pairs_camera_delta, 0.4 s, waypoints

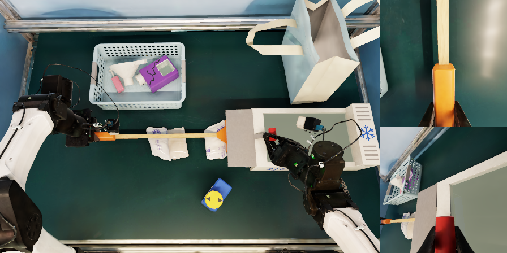R 226 32 768, -44 -56 70, 75 19 63, 20. L -285 26 823, 24 27 93, 2 96 -28, 22. Camera 853, -1 -29 -96

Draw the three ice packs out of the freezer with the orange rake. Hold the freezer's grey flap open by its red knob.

R: position x=+9 y=-6 z=-4 rotation rx=+1.0 ry=-0.7 rz=+2.7 grip=-20 | L: position x=-41 y=+10 z=-12 rotation rx=-0.6 ry=-0.9 rz=+1.6 grip=-22
